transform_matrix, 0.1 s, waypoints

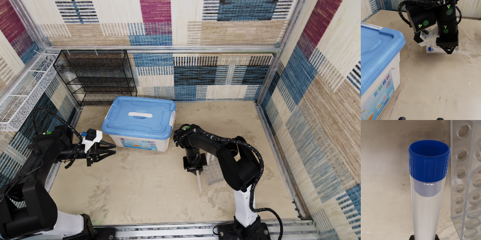R 243 -140 53, -22 -19 -96, 7 -98 18, 13. L 268 206 236, 22 -93 -31, -97 -23 1, 25. Camera -122 -53 886, 63 -2 -77, -3 -100 0
right matrix: 0.974 0.068 -0.218 0.243 0.027 -0.982 -0.186 -0.140 -0.227 0.176 -0.958 0.053; gripper: 0.013
left matrix: 0.076 -0.974 0.215 0.268 -0.304 -0.228 -0.925 0.206 0.950 0.005 -0.313 0.236; gripper: 0.025

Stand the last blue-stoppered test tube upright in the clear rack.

right matrix: 0.976 0.067 -0.205 0.239 0.028 -0.982 -0.186 -0.143 -0.214 0.176 -0.961 0.074; gripper: 0.000
left matrix: 0.076 -0.974 0.214 0.268 -0.305 -0.227 -0.925 0.206 0.949 0.005 -0.315 0.237
